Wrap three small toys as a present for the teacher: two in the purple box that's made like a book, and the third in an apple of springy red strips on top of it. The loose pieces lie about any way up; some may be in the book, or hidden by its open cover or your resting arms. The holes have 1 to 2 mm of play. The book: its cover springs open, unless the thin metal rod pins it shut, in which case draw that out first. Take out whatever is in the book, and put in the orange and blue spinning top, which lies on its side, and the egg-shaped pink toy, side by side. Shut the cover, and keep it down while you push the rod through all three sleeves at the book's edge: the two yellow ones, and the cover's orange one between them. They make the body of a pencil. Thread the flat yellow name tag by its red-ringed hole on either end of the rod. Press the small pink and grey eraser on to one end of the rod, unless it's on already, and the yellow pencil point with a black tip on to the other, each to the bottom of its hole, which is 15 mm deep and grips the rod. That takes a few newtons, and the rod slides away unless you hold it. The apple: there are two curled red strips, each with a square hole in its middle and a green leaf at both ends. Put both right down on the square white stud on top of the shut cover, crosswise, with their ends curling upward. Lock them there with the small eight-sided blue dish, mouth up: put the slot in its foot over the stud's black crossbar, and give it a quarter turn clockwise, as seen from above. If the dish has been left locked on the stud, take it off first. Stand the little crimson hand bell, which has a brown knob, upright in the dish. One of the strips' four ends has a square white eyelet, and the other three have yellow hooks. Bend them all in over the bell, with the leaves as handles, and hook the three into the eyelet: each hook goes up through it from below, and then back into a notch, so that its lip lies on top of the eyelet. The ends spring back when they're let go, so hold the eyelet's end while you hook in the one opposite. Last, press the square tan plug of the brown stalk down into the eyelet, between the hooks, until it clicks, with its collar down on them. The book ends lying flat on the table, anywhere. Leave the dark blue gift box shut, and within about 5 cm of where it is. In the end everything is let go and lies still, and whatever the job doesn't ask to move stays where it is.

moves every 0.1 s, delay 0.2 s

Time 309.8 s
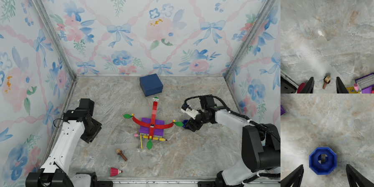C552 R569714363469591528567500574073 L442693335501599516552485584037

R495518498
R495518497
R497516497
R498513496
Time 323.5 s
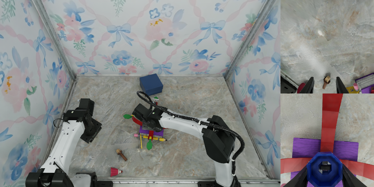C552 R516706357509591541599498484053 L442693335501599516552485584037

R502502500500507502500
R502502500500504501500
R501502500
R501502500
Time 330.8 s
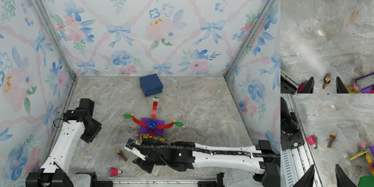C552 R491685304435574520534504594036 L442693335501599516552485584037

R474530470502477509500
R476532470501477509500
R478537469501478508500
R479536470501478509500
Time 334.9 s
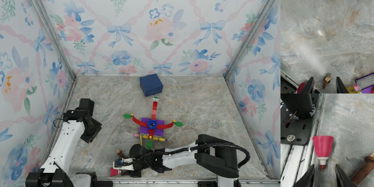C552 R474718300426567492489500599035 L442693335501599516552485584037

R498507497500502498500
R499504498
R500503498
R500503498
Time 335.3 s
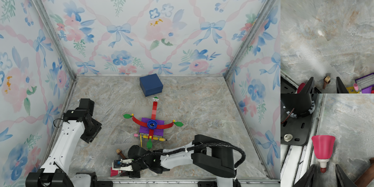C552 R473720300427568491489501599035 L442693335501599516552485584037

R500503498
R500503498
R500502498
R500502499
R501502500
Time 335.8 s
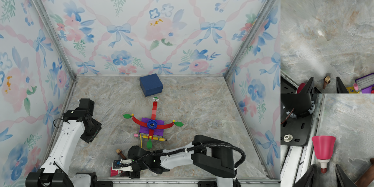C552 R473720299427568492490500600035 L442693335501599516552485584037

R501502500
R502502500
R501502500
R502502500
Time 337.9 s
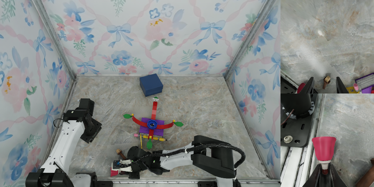C552 R473720299427568493491501600017 L442693335501599516552485584037

R502502500500500499489
R501502500
R502502500
R501502500
R501501500
R502502500
R501502500
R501501500
hold
R501502500
R501502500
R501502500
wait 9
R501494500
R501487500
R501480500
R501473500
R501466499
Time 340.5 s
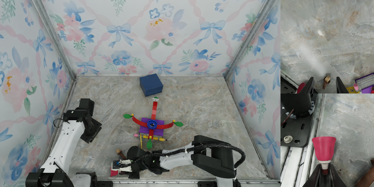C552 R473720299428569493490501600017 L442693335501599516552485584037

R500458498501500504490
R505448489501500507490
R508438481501500510490
R513439472501500512490
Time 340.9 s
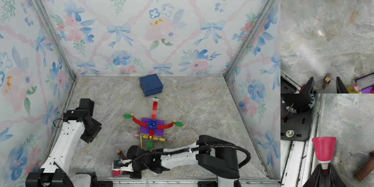C552 R477718299434575493492502600017 L442693335501599516552485584037

R518449468500500511490
R522462469499501509490
R513470479499502509490
R512468486495505509490
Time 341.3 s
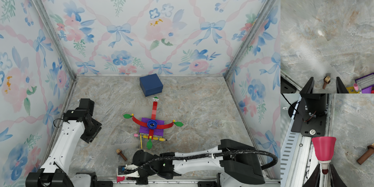C552 R485708288433574492489500599017 L442693335501599516552485584037

R513465490491509509490
R511461502485513508490
R505458512481516507490
R499458520478517506490
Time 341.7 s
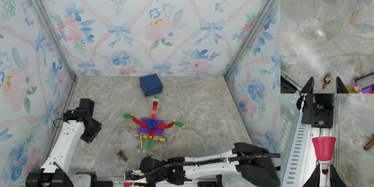C552 R493706285435575493495505600016 L442693335501599516552485584037

R497457523476517506490
R494450520475516508490
R494447518475515509490
R495447517475514508490
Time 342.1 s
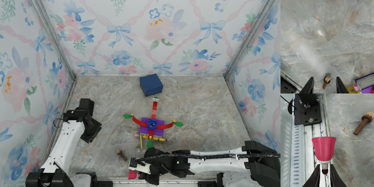C552 R497703293438578491516523596016 L442693335501599516552486584037

R496448517475514508490
R497449516476514507490
R498451516476514507490
R499452516476514506490
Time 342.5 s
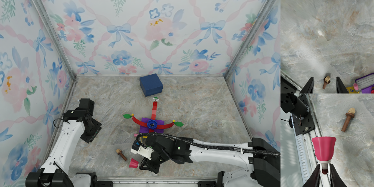C552 R499696301438577486534542584016 L442693335501599516552485584037

R499454517476514506490
R499458517476514505490
R499461516475514505490
R500463516475514504490
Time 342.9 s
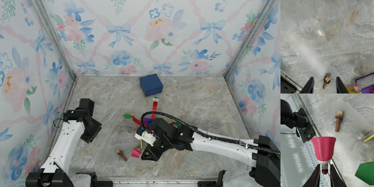C552 R501688309436575481549557566016 L442693335501599516552485584037

R500462517476514504490
R500462517476513505490
R500463517477513505490
R501465517477513505490
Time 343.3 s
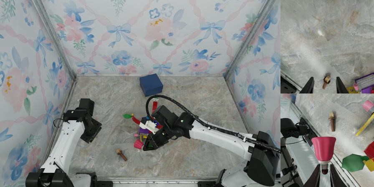C552 R504683317436573476561567542016 L442693335501599516552485584037

R500465516478513504490
R500466516478513505490
R500466516478514505490
R502467517478514504490
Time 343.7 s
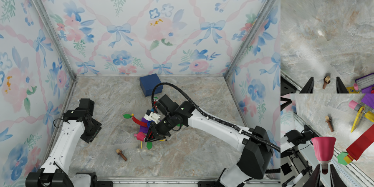C552 R506679324435570471569571516016 L442693335501599516552485584037

R502467519478515504490
R501468519478515504490
R502469519477515504490
R502470518477515504490
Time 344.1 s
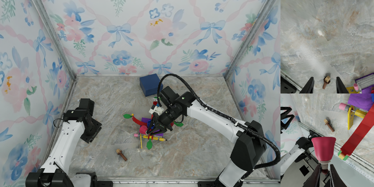C552 R508676331433567468573568489016 L442693335501599516552485584037

R502471519477515504490
R503471519477515504490
R502472519477515504490
R502473518479515504490
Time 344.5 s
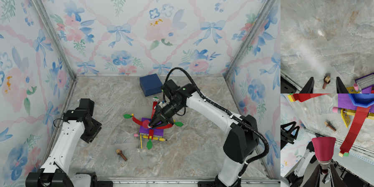C552 R511674339430563466571559463016 L442693335501599516552485584037

R502474515480514504490
R501474514482513505490
R500475515483512505490
R500476516484512505490
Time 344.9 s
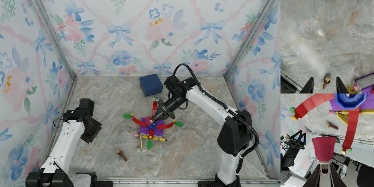C552 R513672345427559465566547442016 L442693335501599516552485584037

R501477516484512505490
R501479515484513505490
R501480515484513505490
R501488516483513503490
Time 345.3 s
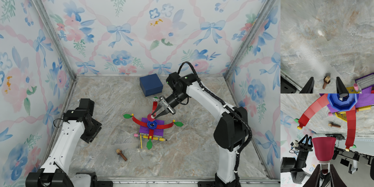C552 R515672350425556465560535428016 L442693335501599516552485584037

R500495517482512501490
R498507511483509499490
R496512505485506498490
R495511500488503498490
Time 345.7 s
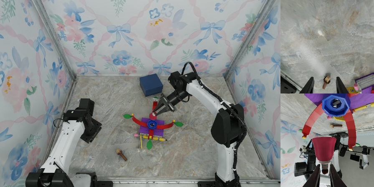C552 R516677355424555464552518417016 L442693335501599516552485584037

R496502499493502501490
R497500500495502501490
R498498501497502501490
R498501500496502500490
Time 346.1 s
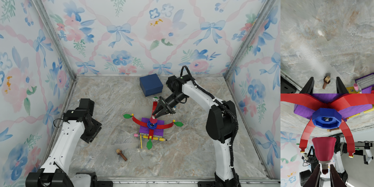C552 R516683355426554460552507415016 L442693335501599516552485584037

R498503500496502499490
R498501500497502500490
R497499500497502500490
R497499499497502500490
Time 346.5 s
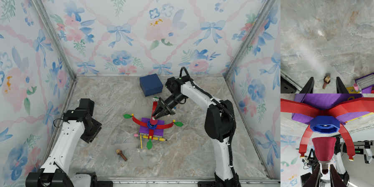C552 R516687356428555458551502414016 L442693335501599516552485584037

R497501499497501500490
R497500499
R497497499
R496493499
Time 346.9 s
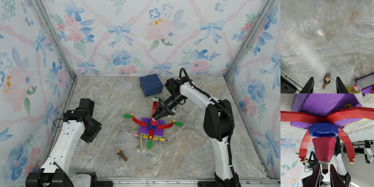C552 R517690356429556457551498414016 L442693335501599516552485584037

R496491499
R496490499
R496490498
R496490498
R496490499
R496491499
R497491499
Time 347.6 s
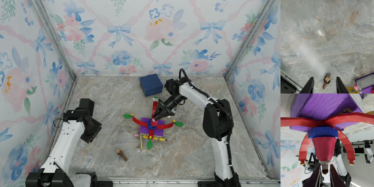C552 R517690356429556457551497414016 L442693335501599516552485584037

R497491500
R498492500
R499493500
R499494500
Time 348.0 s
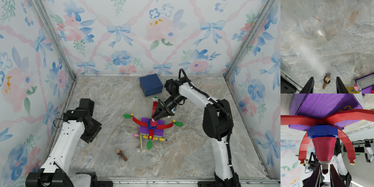C552 R516690355428555456550497414016 L442693335501599516552485584037

R500495500
R500496500
hold
hold
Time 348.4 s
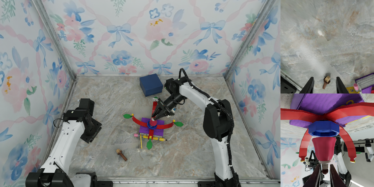C552 R516688356427554457550499413016 L442693335501599516552485584037

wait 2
R499503499
R499505499
R498507498
R497507498
R498505499
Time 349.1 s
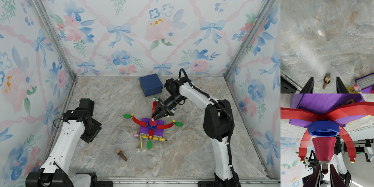C552 R515689355428554457550499414016 L442693335501599516552485584037

R498502500
hold
hold
hold
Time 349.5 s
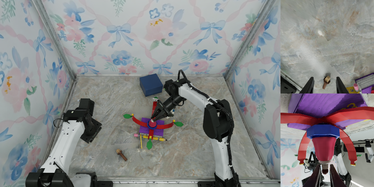C552 R515690355428554457550498414016 L442693335501599516552485584037

hold
R500502500
R501505500
R502508501
R502509502500501499490
R502507503
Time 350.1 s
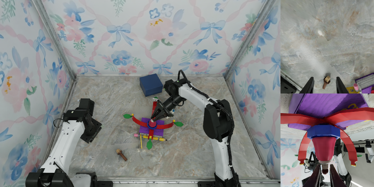C552 R515691355428554457550498413016 L442693335501599516552485584037

R502506503
R502503503
R502503503
R502503502
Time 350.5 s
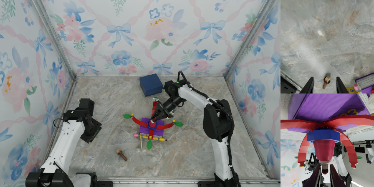C552 R515692355427554458550499413016 L442693335501599516552485584037

R502503502
R502503502
R502503502
R502503501
R502503501
R501502500
R501502500
R501502500
R501502500
R501502500
R500502500
hold
hold
hold
R501502500
R501503501
R501503500
R500503500
R500503500
R500503500
R500503500
R500503500
R500503500
R500502500
R500502500
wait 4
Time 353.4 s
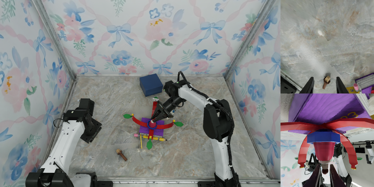C552 R515693355428555458550499413016 L442693335501599516552485584037

hold
R500501500499500500515
R500501500499500500515
R500501500499500500512
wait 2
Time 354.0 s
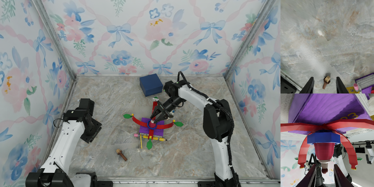C552 R515693355428555457550498413030 L442693335501599516552485584037

hold
hold
hold
hold
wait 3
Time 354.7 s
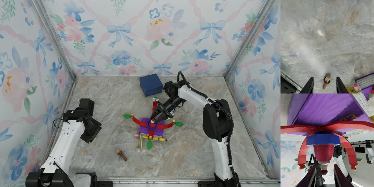C552 R515694355428555457550497413030 L442693335501599516552486584037

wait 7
R500496501 L507499513504501496500
R500492501 L514499527507502493500
R501488501501500501500 L521498539510502490500
R501491500 L519496536510502491500
R502490498 L521491541512502489500
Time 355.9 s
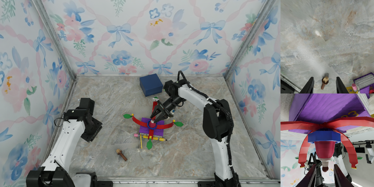C552 R515692356428555458550499413030 L444695340506598519552481583037

R501487498 L524489544514502488500
R501484499 L527489550514503486500
R501485499 L523490540512503488500
R501482498502499501500 L524488541513503488500
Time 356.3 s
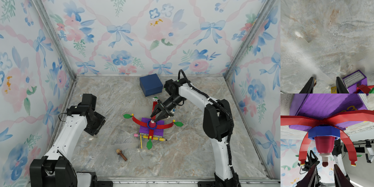C552 R515690356428555457550498413030 L449695349514596526552471581037

R501478498503499502500 L527486543514504487500
R501473498504499503500 L531484549515505485500
R501477498503500503500 L525486540513504488500
R502470497505500506500 L526484540514504487500
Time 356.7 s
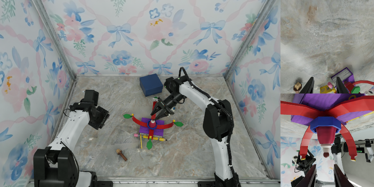C552 R515686356428555458551500414030 L455694359524591532550460576037

R501460497508500509500 L528482542514505486500
R500450497511500511500 L532481547515506484500
R499445497514500513500 L535480549516508483500
R499446496515500514500 L537477548518509483500
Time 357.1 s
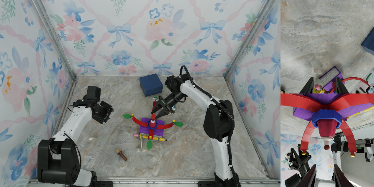C552 R516681357426553459550505414030 L461693368535585539547449571037

R499453496514500513500 L536476545517509483500
R497464495515498511500 L537473545518510483500
R495473492516495509500 L539472545519511482500
R495480491514495507500 L535473539518510483500
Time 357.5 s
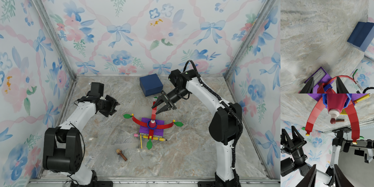C552 R515669356421550465549519415030 L470692379548576544544436563037

R494486487516493504500 L538472538518512482500
R493490482518490501500 L540470538519514481500
R493491483517491499500 L534470533517512484500
R494494483519490497500 L537470530518514484500
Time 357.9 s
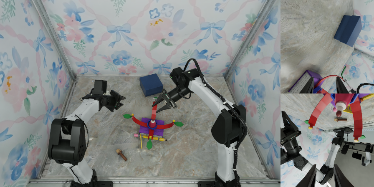C552 R515666354420550467552529420030 L478690389562564546539424553037

R496496484521489496500 L539468528520516482500
R497498482524487495500 L543469528522519481500
R496499480527486495500 L544471525522521480500
R498500480528485494500 L543471519522522481500
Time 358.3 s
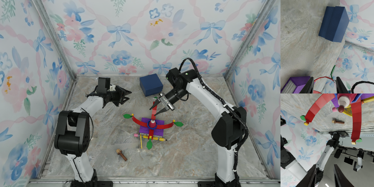C552 R512667350426558465561537430030 L488688397575549545533414540037

R499502482529484494500 L542469515523523481500
R499503485530484494500 L540470508524525482500
R500505487530484494500 L538473503524525482500
R500504488530483495500 L535478496524526484500
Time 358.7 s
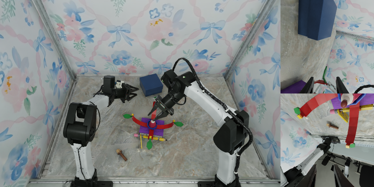C552 R511668343435569468573546450030 L498687402588531536524406524037

R500502491530483495500 L532482491523527485500
R501502492530483496500 L529486487524527486500
R501502493530483496500 L526489483524527487500
R502501494530483496500 L523494479523527489500
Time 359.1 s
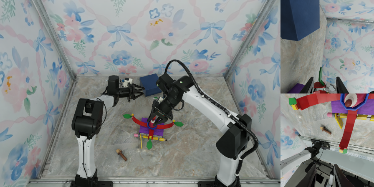C552 R510671338445579473583549474030 L507688402597515519514401507037

R501499496530483496500 L520497476522526490500
R501497500524488498500 L514494480519520493500
R501496502522490499500 L510496481518518494500
R501496503520491499500 L507497483516516495500
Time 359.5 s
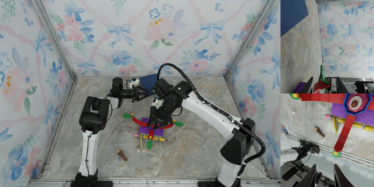C552 R510673334454586481588547498030 L513691397600504500504400492037

R500495502519491500500 L507500485516515495500
R499494501518492500500 L507504485514514496500
R499493503516494501500 L506503486512511497500
R499494501519492500500 L505498490510508498500
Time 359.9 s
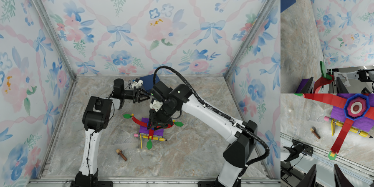C552 R511674333458590486589544511030 L514692394599501489499401483037

R499494500522489499500 L503495493509506498500
R499494500520490500500 L502495495508505498500
R499492501523488500500 L502495496506504498500
R500493502525487499500 L503495497506503498500
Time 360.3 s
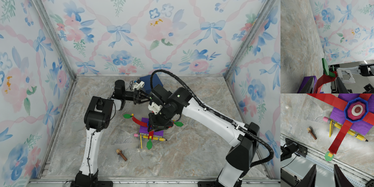C552 R511675331462592492589539524030 L515693392599501485498402480037

R499492503522489500500 L503496497506503499500
R497490506517494502500 L502498497505503499500
R497490510513498503500 L502499498503502499500
R497491509510499503500
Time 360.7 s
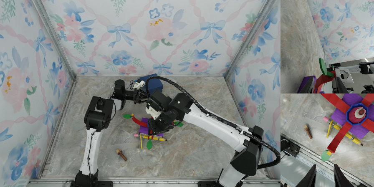C552 R512675330465594500586532539030 L515692392598500482496403476037

R497491507509500504500
R497491506508500504500
R497492504507500504500
R497493503505500503500
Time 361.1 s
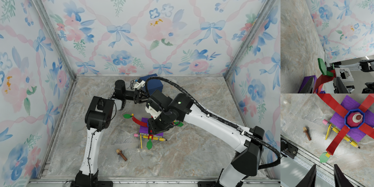C552 R512674331465594504586530541030 L516692391598500481495403475037

R497497502
R498500501
hold
hold
